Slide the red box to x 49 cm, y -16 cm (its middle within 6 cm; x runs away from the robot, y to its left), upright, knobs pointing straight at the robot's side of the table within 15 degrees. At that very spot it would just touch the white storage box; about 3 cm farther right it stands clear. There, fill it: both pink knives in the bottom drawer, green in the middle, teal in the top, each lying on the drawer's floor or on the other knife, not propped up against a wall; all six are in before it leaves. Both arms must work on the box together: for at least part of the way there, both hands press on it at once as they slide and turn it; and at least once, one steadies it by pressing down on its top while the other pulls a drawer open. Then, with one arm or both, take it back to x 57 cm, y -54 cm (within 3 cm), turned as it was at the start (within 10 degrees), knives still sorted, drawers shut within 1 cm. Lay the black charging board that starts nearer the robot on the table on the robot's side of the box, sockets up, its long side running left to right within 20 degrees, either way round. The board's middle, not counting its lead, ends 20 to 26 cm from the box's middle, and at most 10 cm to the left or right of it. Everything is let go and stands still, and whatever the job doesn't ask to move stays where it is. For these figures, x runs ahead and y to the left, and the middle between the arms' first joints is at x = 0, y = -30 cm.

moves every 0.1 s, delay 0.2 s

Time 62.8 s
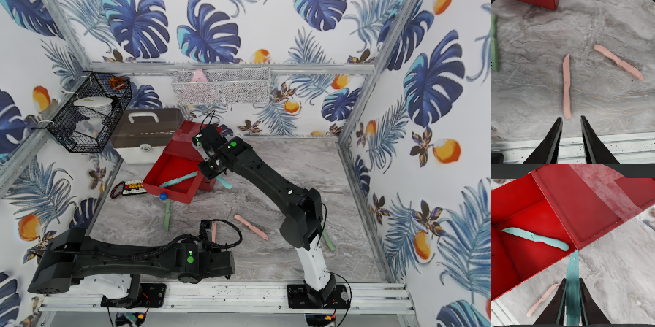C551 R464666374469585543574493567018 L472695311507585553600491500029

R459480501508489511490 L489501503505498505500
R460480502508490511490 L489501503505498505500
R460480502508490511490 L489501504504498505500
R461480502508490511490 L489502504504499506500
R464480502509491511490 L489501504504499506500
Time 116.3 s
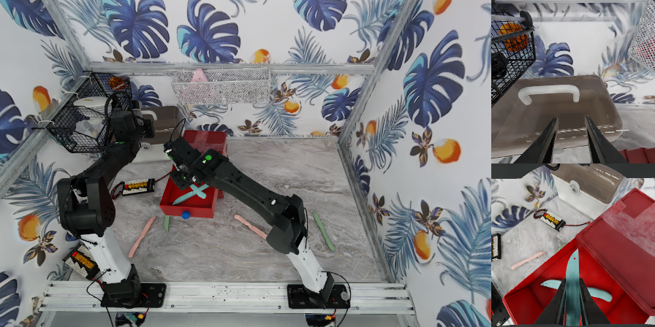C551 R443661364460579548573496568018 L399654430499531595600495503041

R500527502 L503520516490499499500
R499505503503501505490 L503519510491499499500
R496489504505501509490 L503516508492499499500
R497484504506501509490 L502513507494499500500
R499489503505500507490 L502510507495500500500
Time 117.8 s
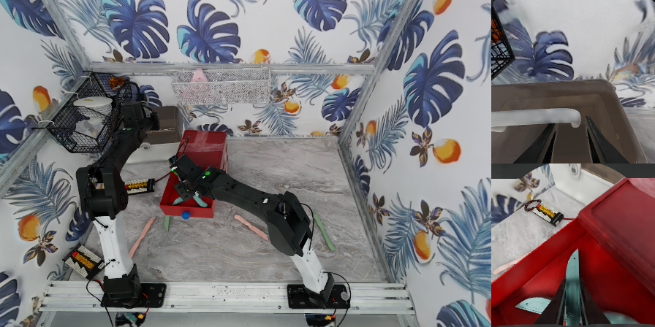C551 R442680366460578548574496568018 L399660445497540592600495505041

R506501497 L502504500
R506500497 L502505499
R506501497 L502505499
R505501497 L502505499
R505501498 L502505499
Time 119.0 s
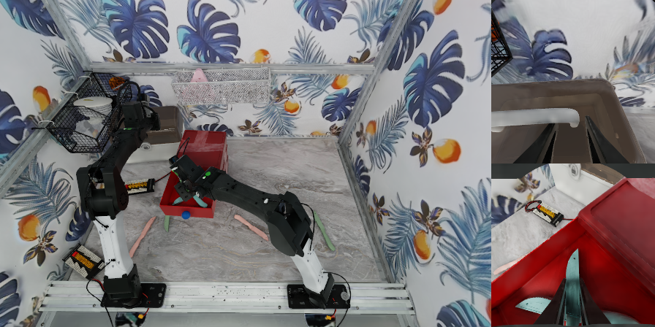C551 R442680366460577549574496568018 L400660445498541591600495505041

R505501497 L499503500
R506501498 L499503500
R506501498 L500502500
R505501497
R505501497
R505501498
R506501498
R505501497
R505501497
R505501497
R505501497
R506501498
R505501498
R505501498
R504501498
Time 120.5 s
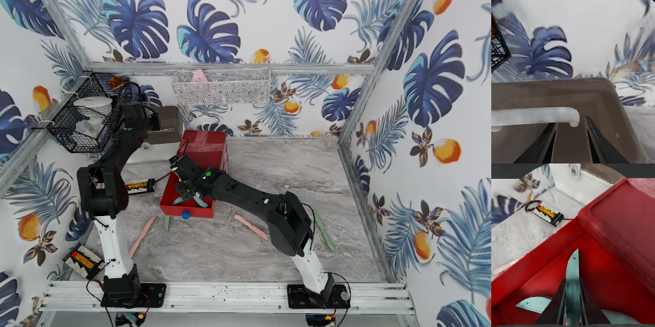C551 R442680365460577549574496568018 L400661445498541591600495505041

R504501498
R504501499 L500501501499500500460
R504501498 L500501503500500500460
R504500498 L500500503500500500480
R504501498 L498500503500500501487
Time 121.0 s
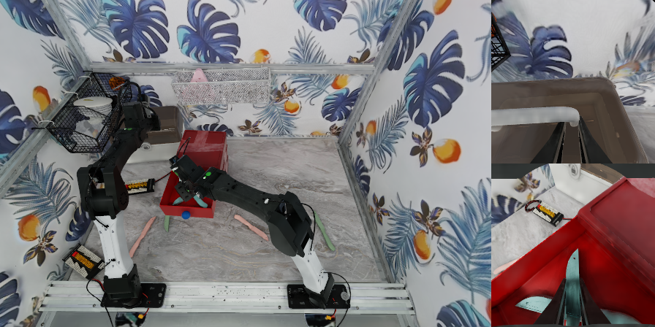C551 R442680365460578549574496568018 L400661445498542591600494505017

R504501498 L498500502500500501487
R504501499 L498501502500500501487
R504501498 L498500502
R504501498 L498501502
R504501498 L501501500
R504501498 L504501497
R504501498 L507501495
R504501499 L509502492
R503501499 L512501489
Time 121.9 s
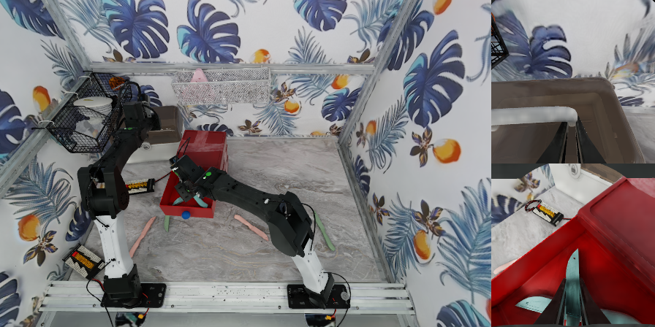C551 R442680365460578549574496568018 L400661445498542591600493505013

R502500499 L514501487
R502501500 L517502486498502502490
R502500500 L519502485497502502490
L518502487497503502490
L519502487496504501490
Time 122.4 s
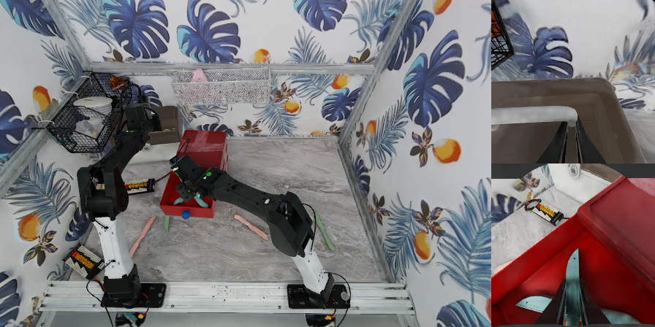C551 R442680365460578548574496568018 L401661443495539592599493508013

L519502488496505501490
L517502489496505501490
L515502490496505501490
L512502491496505502490
L509502492496505502490
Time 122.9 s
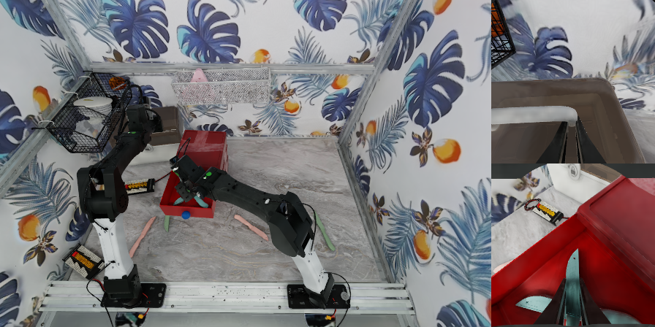C551 R443680365460578548574496568018 L402661442493539592599493510013

L510502492496505501490
L510502492496505501490
L510502492496505502490
L510502492496505502490
L510502492496505502490
L510502492496505501490
L510502492496505501490
L510502492496505501490
L510502492496505501490
L510502493496505501490
L509502493496505502490
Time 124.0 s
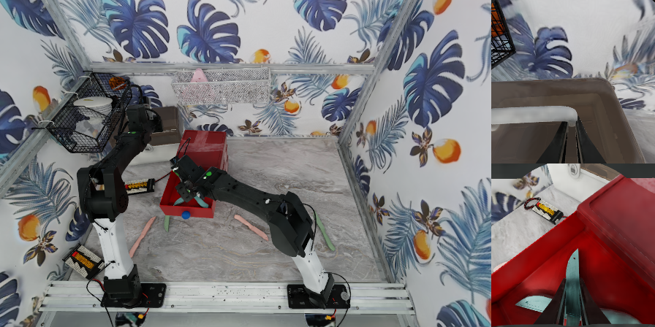C551 R443680365461579548573496568018 L402661442494539592599493510013

L506501495497503502490
L505501496498503502490
L505501495498503502490
L505501495498503502490
L505501496498503502490
L505501496498503502490
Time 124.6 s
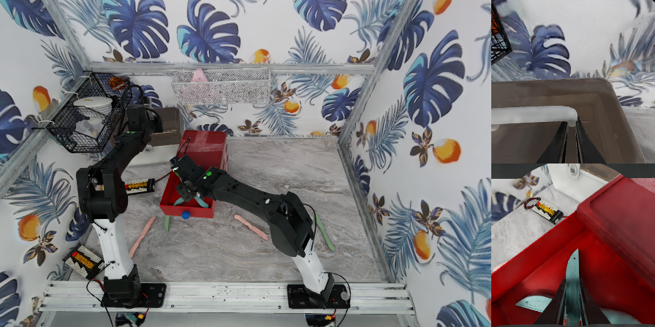C551 R443680365461579548573495568018 L403661442495540592599493508013

L505501496498502502490
L505502496498502501490
L505501496498502501490
L505501496498502502490
L505501496498502502490
L505501496498502502490
L509502495498502501490
L514502493498503501490
L517502492498502501490
L520501492
L518502493
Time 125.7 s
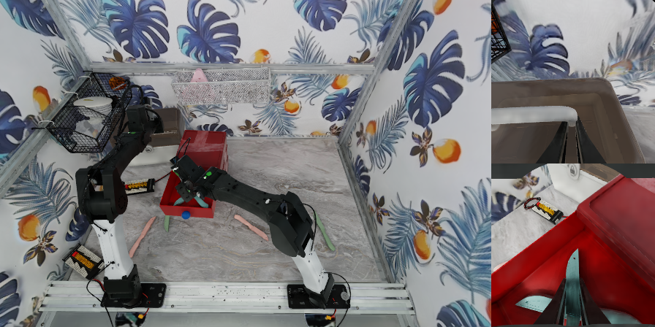C551 R443680365461579548573495568018 L404661440496540591600494507013

L516502495
L509502498
L503502501
L501502501
L499502502
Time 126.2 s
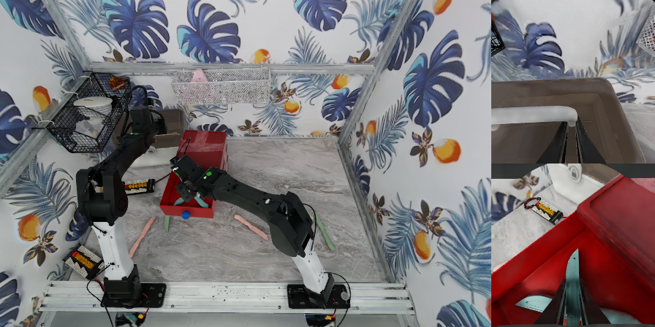C551 R443680365461579548573495568018 L407661439496541591600494507013

L497502503
L494502504
L491502505
L492501505
L492502505
L493502506
L492502506
L492502506
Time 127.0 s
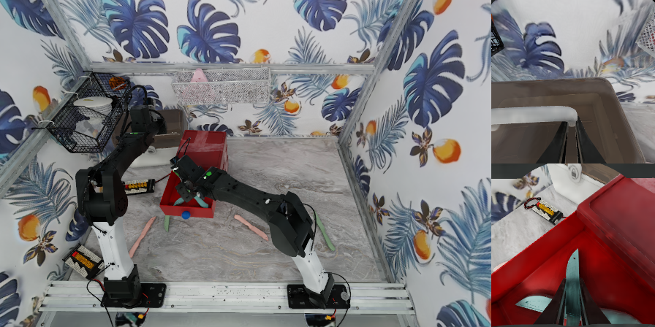C551 R443680365461579548573495568018 L407660438497542591600494506013

L492502506
L492502506
L495502506
L495503505
L496503505
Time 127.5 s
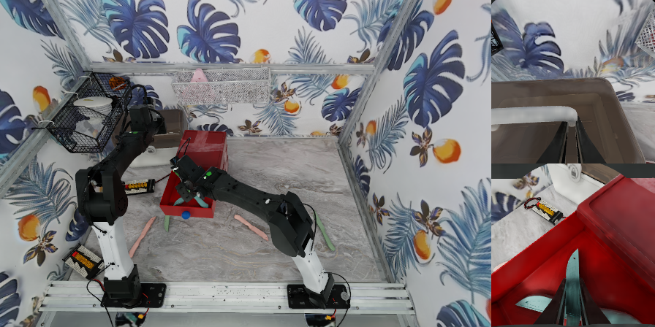C551 R443680365461579548573495568018 L407660439498543590600493506013

L496503504
L496503504
L496503503
L496503503
L496503503
L496503503
L496503503
L496503503
L496502503
L496502503
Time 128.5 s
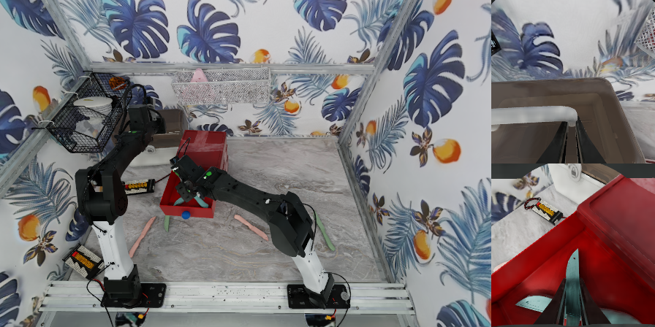C551 R443680365461579548573496568018 L407660439499543590600493504013

L497502502
L497502501
L497502500
L497501500
L497501500
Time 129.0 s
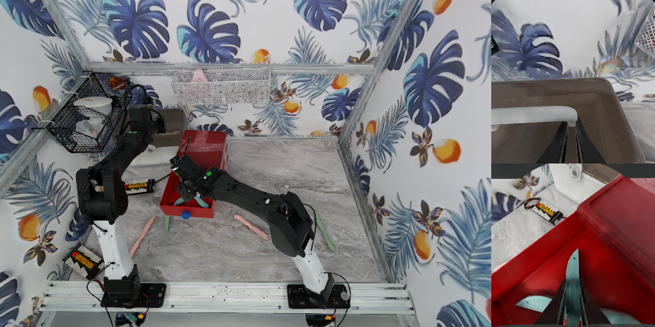C551 R443680365461578548573496568018 L407660440500542591600494503013

L497501500
L497501500
L497501500
L497501500
L497501500
R500501500500500500514 L498501500500499501519
R500501500500500500512 L499500500500499501519
R500493500500500500511 L500498497500498500516
R501486499 L502492493
R502473498 L503488483500498497500
R504468497 L503484472500498496500
R506474496497500496500 L502482467500498496500
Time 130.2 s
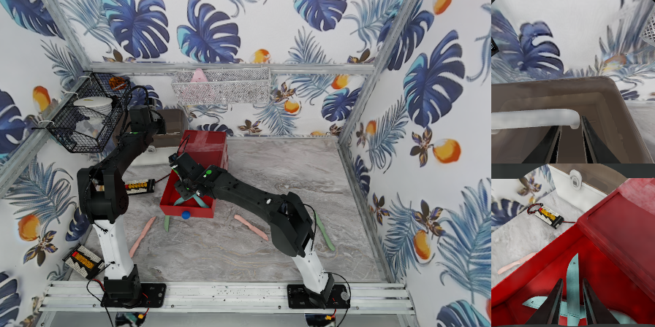C551 R442676365459577549574496568029 L407662440498542591600498503031

R514480494496501494500 L503477459499499496500
R521487492495501492500 L504470456501500496500
R521496492494501491500 L505467461502500495500
R530503493494502492500 L506462459503501495500
R541511494495504493500 L507459457505502495500
